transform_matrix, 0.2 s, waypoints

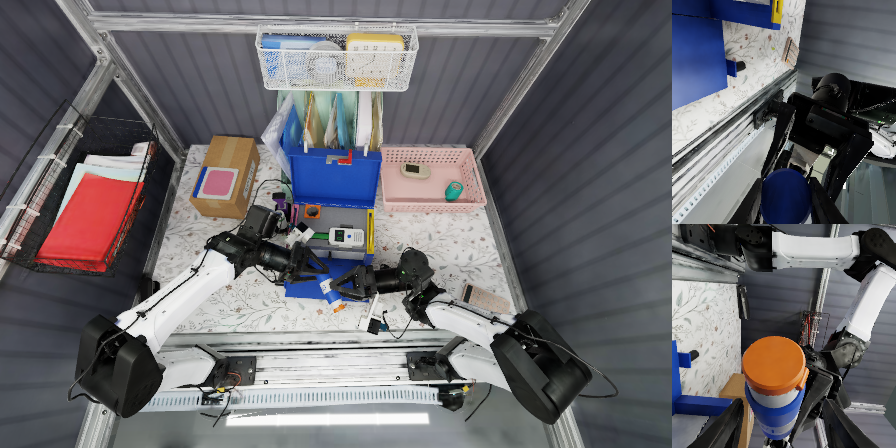R 170 -11 197, -10 100 -1, -9 0 100, 57. L 206 23 196, -21 -89 -40, 11 -43 90, 33. Camera 1 1 850, 46 -2 -89, -3 -100 1
right matrix: -0.991 -0.091 -0.099 0.170 -0.100 0.002 0.995 -0.011 -0.091 0.996 -0.011 0.197; gripper: 0.057
left matrix: 0.972 0.110 -0.206 0.206 -0.141 -0.427 -0.893 0.023 -0.186 0.898 -0.400 0.196; gripper: 0.033

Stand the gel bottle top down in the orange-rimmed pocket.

right matrix: -0.989 -0.088 -0.119 0.171 -0.120 -0.001 0.993 -0.047 -0.088 0.996 -0.010 0.195
left matrix: 0.989 0.025 -0.147 0.202 -0.115 -0.500 -0.859 0.043 -0.095 0.866 -0.491 0.201; gripper: 0.000
